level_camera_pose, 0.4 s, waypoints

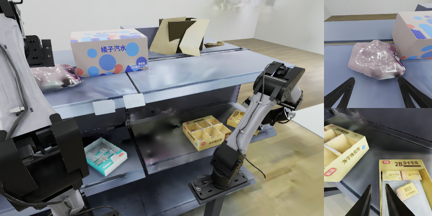R 403 536 733, -62 62 48, 61 -1 80, 31. L -357 150 485, -31 52 79, 93 2 35, 92. Camera 583, 0 52 85, 100 0 0
R601634433438562548561499580031 L411538371469552579593502535092

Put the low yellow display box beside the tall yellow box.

R602637433440563549560496580032 L411537371
